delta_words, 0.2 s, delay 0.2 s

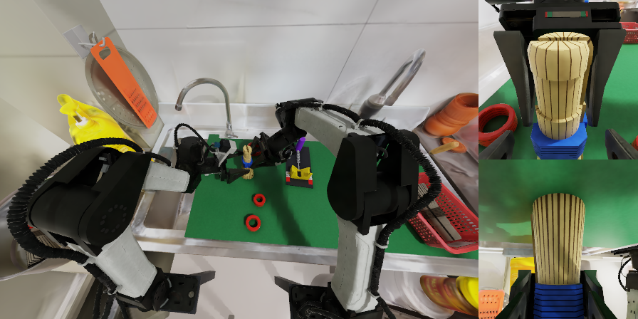R 29 457 306, -74 65 -16, 20 -1 -98, 53. L 0 462 300, 97 16 20, 21 -1 -98, 77. Camera 556, -3 83 56, 100 3 0

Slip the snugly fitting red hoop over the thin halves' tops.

R left 6 near 3 open 1 L left 48 up 16 near 19 tipnear 1 cw 2 close 1
